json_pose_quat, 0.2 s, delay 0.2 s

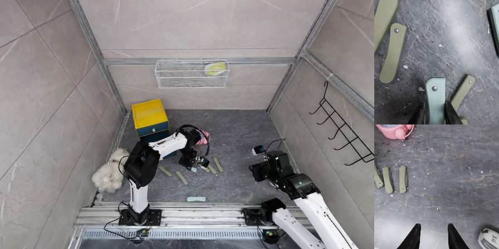R 189 -253 168, 62 17 -77, 26 -97 0, 34. L 238 60 68, -18 -14 -97, -90 42 11, 23. Camera -135 70 875, 65 1 -76, 0 -100 -1
{"right": {"position": [0.189, -0.253, 0.168], "rotation": [0.044, -0.933, -0.125, -0.336], "gripper": 0.034}, "left": {"position": [0.238, 0.060, 0.068], "rotation": [0.116, 0.539, -0.834, 0.009], "gripper": 0.023}}

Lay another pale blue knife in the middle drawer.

{"right": {"position": [0.189, -0.252, 0.168], "rotation": [0.044, -0.932, -0.125, -0.336], "gripper": 0.033}, "left": {"position": [0.242, 0.101, 0.194], "rotation": [0.092, 0.633, -0.768, 0.025], "gripper": 0.010}}
